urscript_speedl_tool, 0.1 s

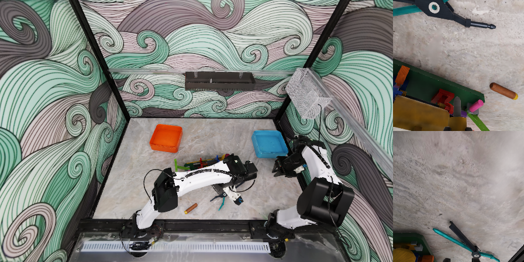R 400 750 358, -28 96 1, 10 4 -99, 18. L 102 734 303, -17 95 28, -75 5 -66, 13. Camera 887, 0 76 65, 100 -1 0

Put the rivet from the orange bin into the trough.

speedl(in_tool([0.000, 0.000, 0.000, 0.00, 0.00, 0.00]), a=5) # right
rq_move(209) # right
speedl(in_tool([0.128, -0.029, 0.065, 0.00, -0.17, 0.22]), a=5) # left
rq_move(255) # left
